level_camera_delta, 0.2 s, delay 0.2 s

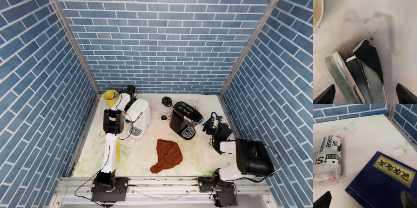R 422 817 479, 16 48 87, 98 3 -19, 93. L -196 855 668, -6 95 29, 76 -15 63, 86. Camera 893, 1 77 64, 100 -2 0

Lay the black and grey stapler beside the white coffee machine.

R500500500500500500501 L499514497498500500499
